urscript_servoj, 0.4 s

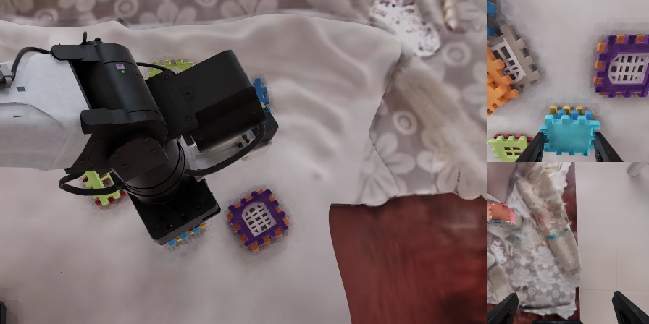R joints -12 76 98 -85 -7 -11, 270 -438 310, 45 2 -89, 1 -100 -2, 95. L joints -70 101 62 -49 -1 -3, 107 113 36, 3 -2 -100, -92 -39 -2, 50. Camera -118 13 711, 36 4 -93, -11 -99 -9
servoj([-0.2133, 1.3332, 1.7045, -1.4854, -0.1209, -0.2002]) # right
rq_move(0) # right
servoj([-1.2235, 1.7631, 1.0796, -0.8573, -0.0212, -0.0601]) # left
rq_move(120) # left

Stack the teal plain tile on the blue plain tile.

servoj([-1.2279, 1.7863, 1.0648, -0.8548, -0.0260, -0.0558]) # left
rq_move(148) # left
